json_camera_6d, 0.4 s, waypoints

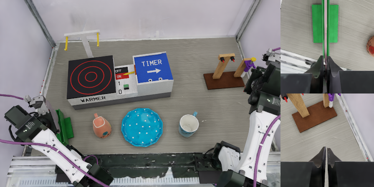R 438 -40 794, 34 -42 84, 93 30 -22, 0. L -361 147 844, -14 -5 99, 94 -32 11, 3. Camera 938, -3 -51 -86
{"right": {"position": [0.438, -0.040, 0.794], "rotation": [0.156, -0.858, -0.490, 0.929, 0.296, -0.222], "gripper": 0.000}, "left": {"position": [-0.361, 0.147, 0.844], "rotation": [-0.311, -0.946, -0.093, 0.941, -0.320, 0.112], "gripper": 0.003}}

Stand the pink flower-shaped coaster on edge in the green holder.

{"right": {"position": [0.437, -0.041, 0.797], "rotation": [0.158, -0.859, -0.486, 0.931, 0.294, -0.217], "gripper": 0.000}, "left": {"position": [-0.361, 0.153, 0.855], "rotation": [-0.304, -0.948, -0.091, 0.942, -0.314, 0.117], "gripper": 0.000}}
